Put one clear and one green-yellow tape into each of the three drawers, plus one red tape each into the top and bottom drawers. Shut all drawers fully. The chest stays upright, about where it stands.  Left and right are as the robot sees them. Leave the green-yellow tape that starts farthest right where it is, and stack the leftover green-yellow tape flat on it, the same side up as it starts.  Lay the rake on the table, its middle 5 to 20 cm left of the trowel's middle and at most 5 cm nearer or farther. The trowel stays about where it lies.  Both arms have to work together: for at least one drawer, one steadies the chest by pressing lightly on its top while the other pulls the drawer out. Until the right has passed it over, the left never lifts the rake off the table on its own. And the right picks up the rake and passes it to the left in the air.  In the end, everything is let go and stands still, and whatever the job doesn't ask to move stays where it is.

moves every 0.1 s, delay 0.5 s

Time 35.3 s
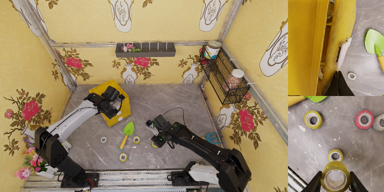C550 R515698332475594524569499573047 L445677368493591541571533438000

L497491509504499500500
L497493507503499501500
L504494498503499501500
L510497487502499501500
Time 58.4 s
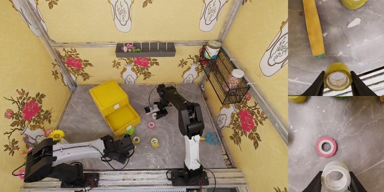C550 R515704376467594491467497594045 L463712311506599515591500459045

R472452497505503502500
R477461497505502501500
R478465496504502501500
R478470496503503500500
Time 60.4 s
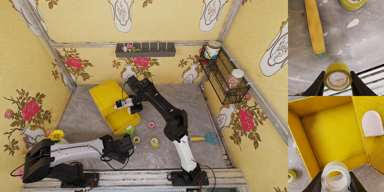C550 R475676369463593502471486595045 L464710311507599515591500459045

R494492508505501502500
R496492508505501502500
R496492508505501502500
R497492508505501502500
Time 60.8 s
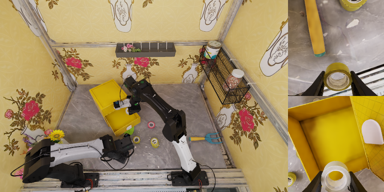C550 R472676368463593503472486595045 L464710311508599515591499459045

R497492508505500501500
R498492506504500501500
R498494505503500501500
hold
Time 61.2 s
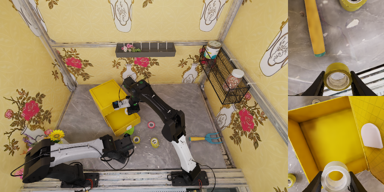C550 R471677368463593503472485595045 L464710311508599515591499459045

hold
hold
R496514500
R493528500
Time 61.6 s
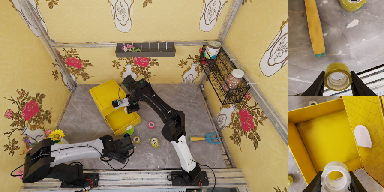C550 R470675370462592507473482594045 L464710311508599515591499459045

R490540500
R489535501
R487521506504501505500
R488516507505501505500
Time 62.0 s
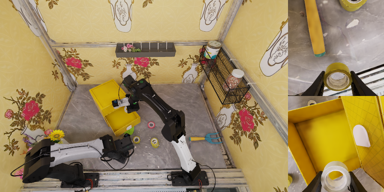C550 R470675371462592508473481594045 L464710311508599515591499459045

R490510506505502505500
R491508505504501504500
R494501503503501503500
R496496502502501503500
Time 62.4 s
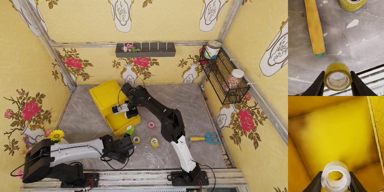C550 R468690369466594503471486595045 L464710311508599515591499459045

R499496500
R501497499
R502497498500501500514
R502498497500501500509
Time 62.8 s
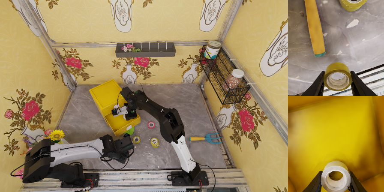C550 R466697371464593506472483594045 L464710311508599515591499459045

R502498497500500500505
R501497497
R502487499
R503480499
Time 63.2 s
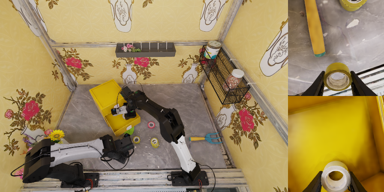C550 R464696372462592508472481594047 L464710311507599515591499459045

R506468498
R508457498
R511447498
R515443496
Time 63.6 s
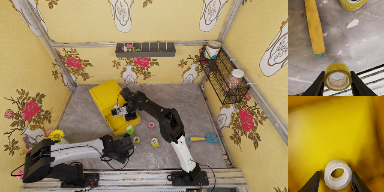C550 R465698371463593507473482595054 L464710311507599515591499459045

R515452494
R525462489500505500500
R535470484500510499500
R542477480501514499500
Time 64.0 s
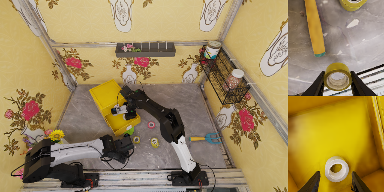C550 R465694371463593506473483595054 L464710311507599515591499459045

R540477484504515501500
R537483488506516503505
R534489491506516503505
R534492493506516503500
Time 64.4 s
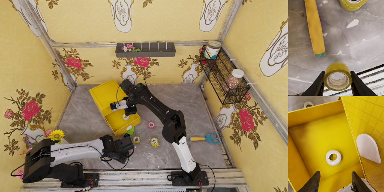C550 R468679369461592509474480594054 L464710311507599515591499459045

R533491493506515504500
R533491493507515504500
R533491492507515505500
R530491493507514505500 L498486504501501501500
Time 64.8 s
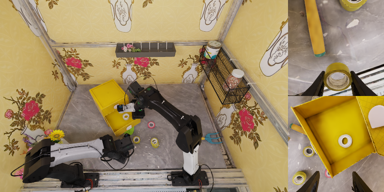C550 R481673360464592515486479597058 L464710311507599515591499459045

R527492495506513504500 L497471509501503502500
R523493498505511503500 L495463512501504502500
R523495498504511503500 L490460516500505503500
R524497496504511503500 L484462516500506505500
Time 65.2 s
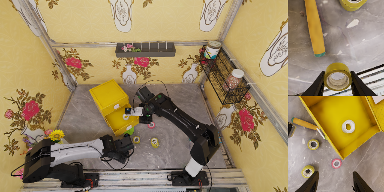C550 R492672354464590523500475597059 L464710311507599515591499459045

R524496495504510503500 L484463515500506506500
R524495494505510503500 L485463516500507506500
R524494495505510504500 L484464517499507506500
R524496495504510503500 L483468517499507507500
